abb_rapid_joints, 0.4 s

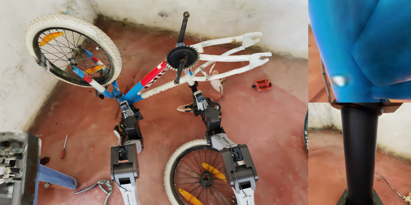R joints 16 139 89 49 -7 -10, 631 -4 147, 92 39 -2, 39 -91 16, 26. L joints 10 132 71 55 -10 -9, 591 347 107, 93 34 -12, 35 -92 14, 38. Camera -8 1 1117, 52 18 -84, 10 -98 -15
T_ROB_R: MoveAbsJ [16.3,138.8,89.0,48.6,-6.7,-9.6], vmax, fine, tool0;
T_ROB_R: g_MoveTo 26.2;
T_ROB_L: MoveAbsJ [10.3,132.4,71.0,54.7,-9.7,-9.3], vmax, fine, tool0;
T_ROB_L: g_MoveTo 37.9;

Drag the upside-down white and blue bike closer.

T_ROB_R: MoveAbsJ [15.3,133.9,83.9,50.9,-4.8,-9.1], vmax, fine, tool0;
T_ROB_R: g_MoveTo 0.0;
T_ROB_L: MoveAbsJ [9.4,127.7,67.4,56.9,-8.8,-7.4], vmax, fine, tool0;
T_ROB_L: g_MoveTo 0.0;
